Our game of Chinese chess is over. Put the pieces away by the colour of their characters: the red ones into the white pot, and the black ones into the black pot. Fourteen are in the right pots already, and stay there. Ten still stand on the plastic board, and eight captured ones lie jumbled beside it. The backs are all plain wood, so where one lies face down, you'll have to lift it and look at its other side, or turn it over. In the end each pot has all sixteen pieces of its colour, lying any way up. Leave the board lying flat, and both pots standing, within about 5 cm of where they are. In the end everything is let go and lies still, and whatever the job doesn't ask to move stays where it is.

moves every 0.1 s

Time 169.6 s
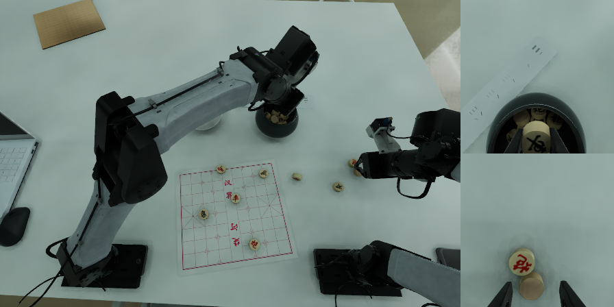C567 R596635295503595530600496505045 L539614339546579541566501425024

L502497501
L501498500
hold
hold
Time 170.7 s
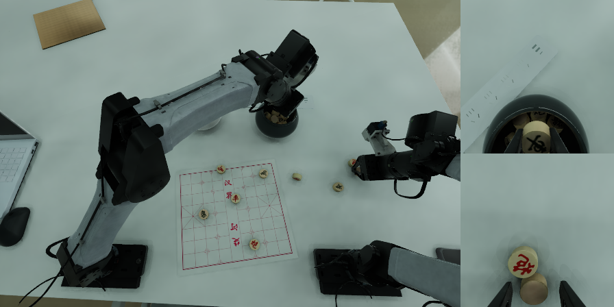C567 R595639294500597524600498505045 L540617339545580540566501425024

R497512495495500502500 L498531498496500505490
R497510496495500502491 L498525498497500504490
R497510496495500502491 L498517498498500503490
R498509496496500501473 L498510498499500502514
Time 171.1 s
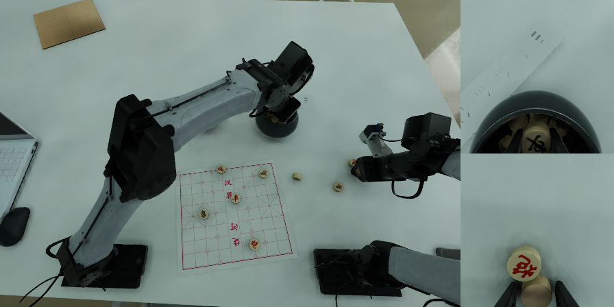C567 R595641293499598521600500505032 L540623339543582538566501425026

R498506497497500501477 L498508498499500502512
R499506497497500501488 L499494499500500500509
R499506497497500501490 L499480499502500498500
R498499497497500500490 L496466496502499497500
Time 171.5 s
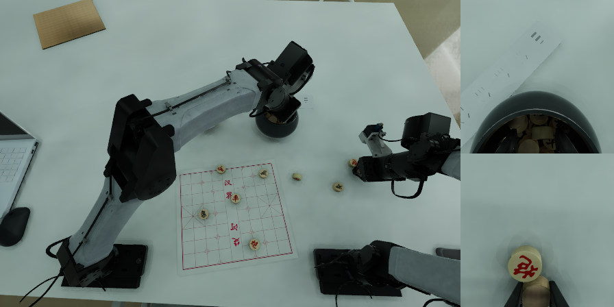C567 R594641293499598521600500505025 L540623339543582538566500425036

R498492497497500500490 L492452494502499495500
R497488497497500501490 L489445493502498495500
R489477502498498506490 L480445485499496493500
R481466507500496511490 L472454478496494493500
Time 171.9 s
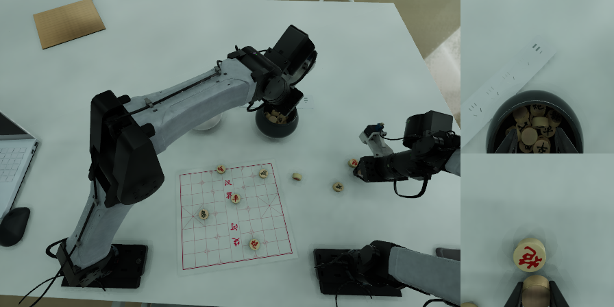C567 R593638292496598519600503505025 L537612337546580540568498426036

R482470507501496511490 L475471480495495495500
R474474504500494516490 L477476479495493493500
R468477501498492520490 L476480476494492491500
R463476503498491525490 L470484467491490491500
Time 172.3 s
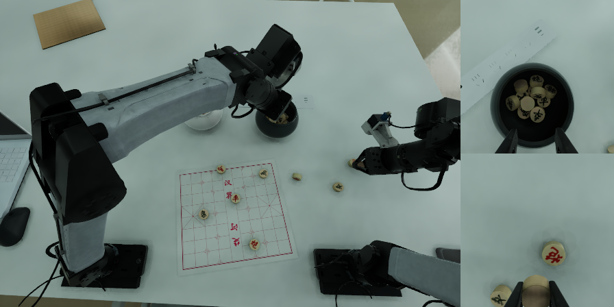C567 R588630295481596520598517510025 L528610329546581536573489432036

R462476505499490527490 L472477466491489488500
R460478504498490528490 L476475466492488486500
R459478502498490529490 L478480464492487485500
R461478503498491528490 L480487462490487486500
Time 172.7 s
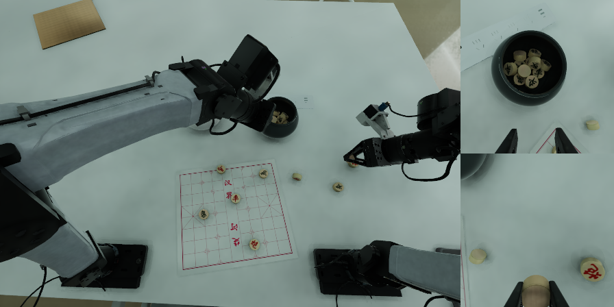C567 R578625298457589518590540519025 L519607318549580534579476444036

R462479503499491526490 L483492461490487486500
R465481503499492523490 L487496460489487486500
R468483503499493520490 L490499457489488486500
R472485503499494516490 L494502456489488486500
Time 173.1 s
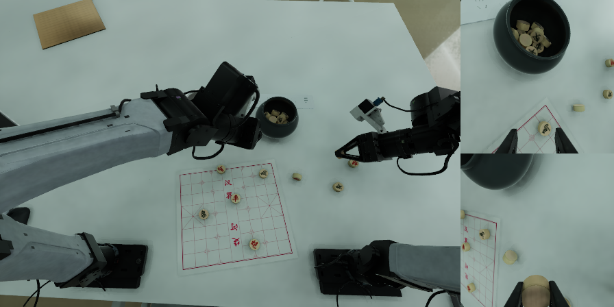C567 R570621299440579514579556524025 L512610306553579531582461459036

R475487502499495514490 L495504457490487486500
R479488502499496512490 L497507458490487486500
R481490502499497510490 L499510460490487486500
R483491502499498508490 L501511465491487486500
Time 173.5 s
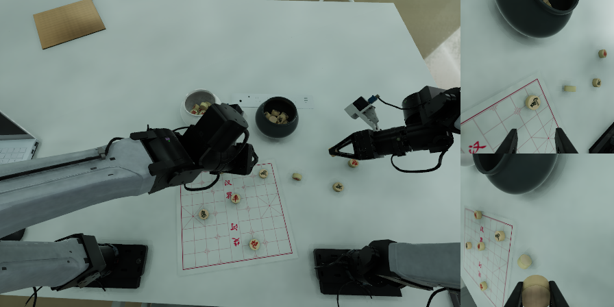C567 R565620300433573512574562527025 L511616292558577527581448474036

R485492502499499506490 L502513468492487487500
R487493502499499505490 L503511474494488489500
R488494502499500504490 L503509479495489490500
R490495502499500503490 L504505485497491491500
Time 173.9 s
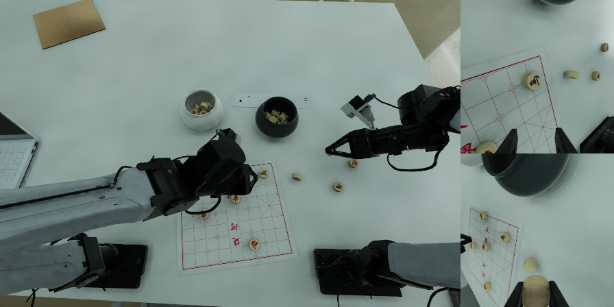C567 R563619300432572512572564528025 L511623283561575526579440487036

R492495502499500503490 L502505487498492492500
R494495501499500503490 L501501492500494494500
R495495500499500503490 L500502492500495495500
R494495500499500503490 L500502493500496496500
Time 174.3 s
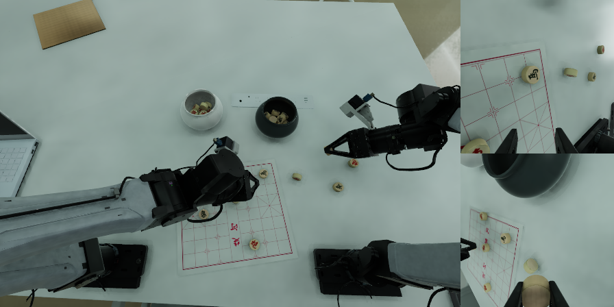C567 R563619301432572512572564528025 L512625280564572527576435493036

R494495500499500503490 L499503493500497498500
R495495500499500503490 L498505493
R497496500 L497507493501498500500
R499497500 L496508493
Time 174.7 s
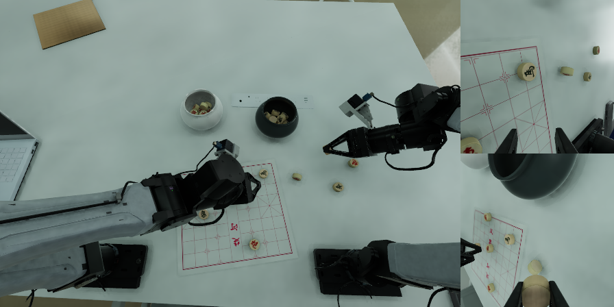C567 R561618301430570512570565528025 L513625279566570528574433495036

L495510493500498501500
L496510494
L495512493
L495513492
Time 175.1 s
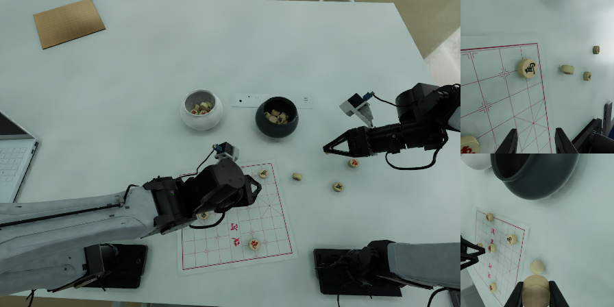C567 R561618301429570511570566527025 L514626278566569528573432496036

L494511494
L494509496
L494507497501500503500
L494508496501500503500
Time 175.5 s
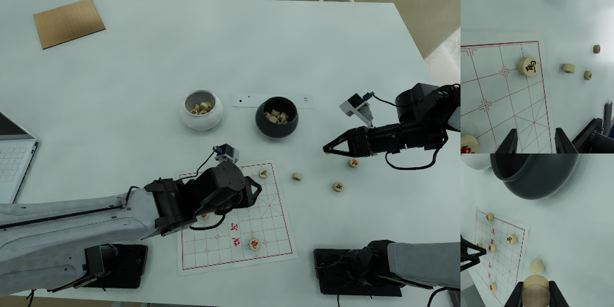C567 R561618301429570511570566527025 L514627277567569528573431496036

L494508496501500503500
L494508496501500503500
L495507497
L496504498
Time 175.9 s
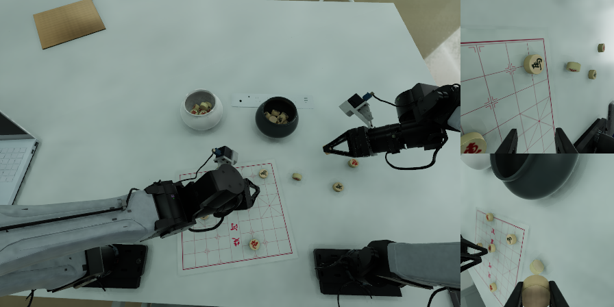C567 R561618300429570511570566527025 L513628276565570528574433496036

L498502500
hold
hold
hold
R492497509500499496490 L499489499503506504500
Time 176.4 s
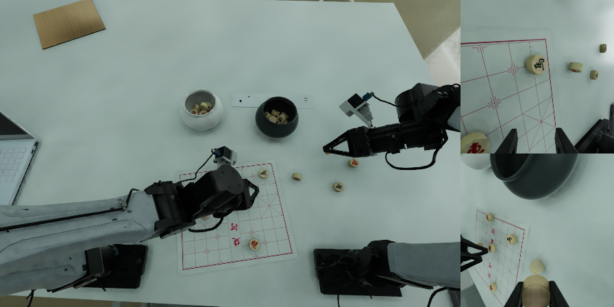C567 R561618301429570511570566527025 L512629276564571529575434496036

R485494517500498493490 L498479499505511507500
R478493526500497488490 L499468499507517510500
R477495530499498485490 L501457500509520509500
R478498532498499482490 L498458498509522511500
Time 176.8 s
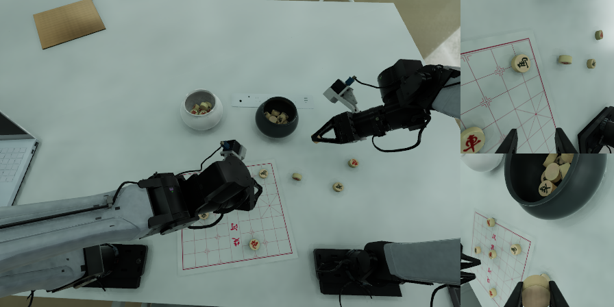C567 R552614308435576507573559534025 L514621276562574525578441479036

R480501533498500480490 L492465497508522514500
R481502533498501479490 L489471496508522516500
R482503532498501478490 L488471496508523516500
R484504529498501479490 L487471496508523515500
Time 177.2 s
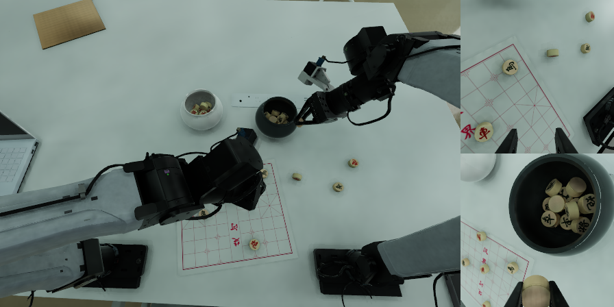C567 R542612319449586504580546538025 L514611276557580520578455457036

R486505527498501479490 L486471496508523515500
R490506522498501482490 L483481496507522515505
R492505519499502483490 L481491495507522516505
R496505515499502486490 L482508496507522517500
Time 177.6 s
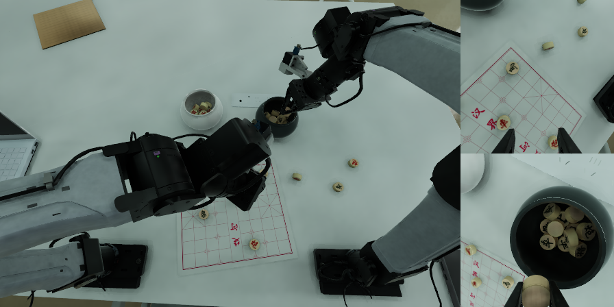C567 R536613327462592503585534540025 L511605275550585517572471437040

R496504514499502487490 L485519497507522517500
R497504512499501489490 L488526498507522516500
R497504510499501491490 L491526500508522514500
R499504508499501492490 L492527500509522513500
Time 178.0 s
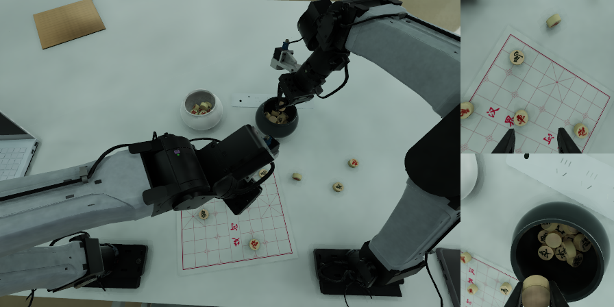C567 R533613331468595502587528541025 L509612275541590514561484422040

R499503507500502493490 L492530500509522513500
R499503507500502494490 L492531500508518512506
R499503506500502495490 L495528500507515509506
R499503506500502496490 L496523499504510506500
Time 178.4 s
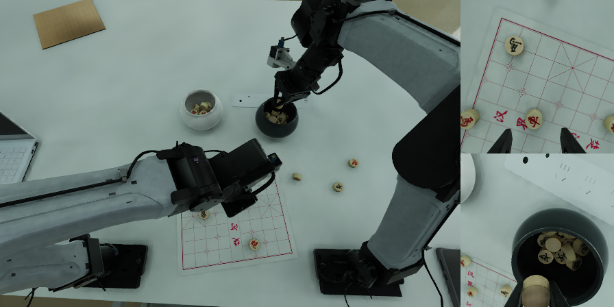C567 R532613333471596501588526540025 L506623274531594514545499411046

R500504505500502497490 L498519500502505504500
R501503504501501497490 L499512500
R501503503501501497490 L499510500499501501500
R501502503501501497490 L499509499498501501500
